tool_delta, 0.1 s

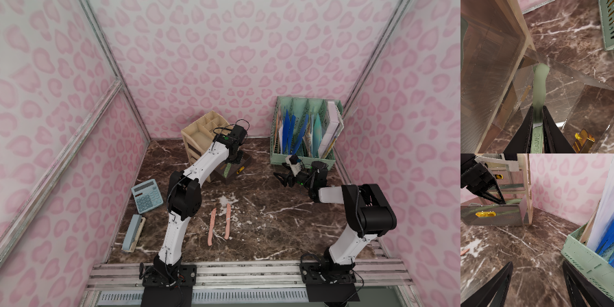R 234 766 536, -72 27 64, 67 2 74, 75. L -4 739 583, 2 90 44, 95 13 -30, 16. Camera 884, -1 77 64, 100 1 0

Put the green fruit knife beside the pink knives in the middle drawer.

R500500500500500500501 L490510508494492503498
